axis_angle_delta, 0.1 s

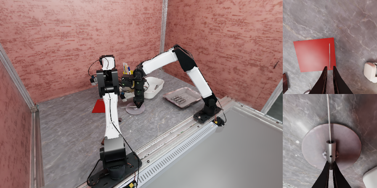R 295 9 24, 1 2 -100, 82 -58 0, 11. L 492 145 70, 15 23 -96, 79 -62 -2, 17. Camera -270 375 561, 69 -47 -55, -57 -82 0

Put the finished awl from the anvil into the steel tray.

right position: -0.9 -1.3 2.9; rotation: -0.37 0.27 -0.89 3.6; gripper: 0.0
left position: 0.0 0.0 0.0; gripper: 1.7
